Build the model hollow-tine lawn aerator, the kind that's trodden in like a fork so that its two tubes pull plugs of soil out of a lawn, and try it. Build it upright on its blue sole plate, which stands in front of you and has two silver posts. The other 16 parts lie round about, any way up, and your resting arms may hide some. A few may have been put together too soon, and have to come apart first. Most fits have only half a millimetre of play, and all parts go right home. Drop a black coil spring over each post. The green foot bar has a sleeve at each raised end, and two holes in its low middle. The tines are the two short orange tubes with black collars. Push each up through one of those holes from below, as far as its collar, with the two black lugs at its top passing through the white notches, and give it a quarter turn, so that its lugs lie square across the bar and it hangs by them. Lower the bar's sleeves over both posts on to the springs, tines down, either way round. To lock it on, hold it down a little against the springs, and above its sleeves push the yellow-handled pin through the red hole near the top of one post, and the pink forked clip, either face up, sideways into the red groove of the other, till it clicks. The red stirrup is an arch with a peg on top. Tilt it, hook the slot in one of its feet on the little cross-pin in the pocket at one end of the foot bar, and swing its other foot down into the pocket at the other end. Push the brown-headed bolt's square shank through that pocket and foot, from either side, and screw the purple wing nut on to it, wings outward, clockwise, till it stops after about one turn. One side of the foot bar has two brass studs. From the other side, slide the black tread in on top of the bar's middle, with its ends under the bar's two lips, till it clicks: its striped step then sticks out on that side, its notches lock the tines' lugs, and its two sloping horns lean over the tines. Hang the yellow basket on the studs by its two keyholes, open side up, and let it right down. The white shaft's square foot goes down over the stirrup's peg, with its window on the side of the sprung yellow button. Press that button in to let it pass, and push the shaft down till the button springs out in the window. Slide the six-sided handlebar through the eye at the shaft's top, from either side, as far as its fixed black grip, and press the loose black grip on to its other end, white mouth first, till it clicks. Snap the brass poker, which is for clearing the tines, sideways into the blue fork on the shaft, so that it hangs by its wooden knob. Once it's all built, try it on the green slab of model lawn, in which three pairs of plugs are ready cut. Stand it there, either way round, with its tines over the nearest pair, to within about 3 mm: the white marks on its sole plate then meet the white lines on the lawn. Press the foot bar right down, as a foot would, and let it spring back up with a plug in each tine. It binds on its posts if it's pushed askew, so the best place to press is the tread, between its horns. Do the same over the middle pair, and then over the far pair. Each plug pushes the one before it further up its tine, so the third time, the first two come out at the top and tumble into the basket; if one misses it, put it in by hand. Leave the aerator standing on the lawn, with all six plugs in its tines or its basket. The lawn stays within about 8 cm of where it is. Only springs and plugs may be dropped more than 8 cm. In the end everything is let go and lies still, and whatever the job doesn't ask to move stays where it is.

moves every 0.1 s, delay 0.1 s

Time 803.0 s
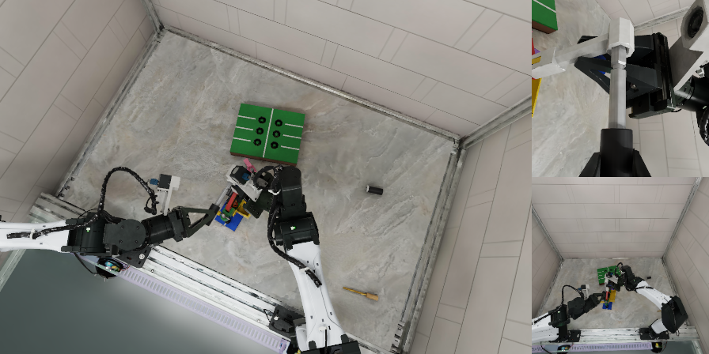C575 R484699299425547547446499416021 L473688279588532535541411479021

L500499500
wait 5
L500499501
L501498502
L501498502500500500490
L502499503
L502499502500499499490
L502498502
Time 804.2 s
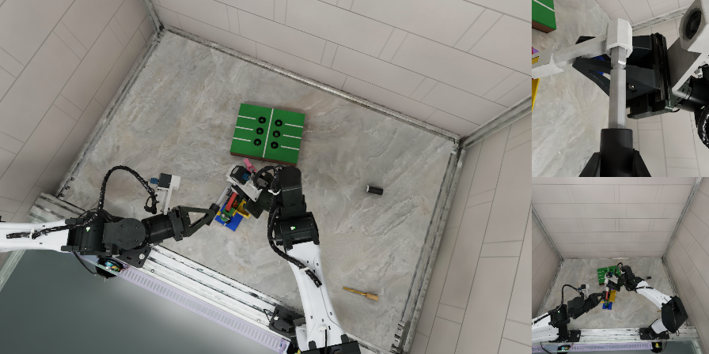C575 R484699299425547547446499416021 L473688279588532534540411479021

L502499502501498499490
L502499502
L503499502501498498490
L503499501501498498490
L503499502
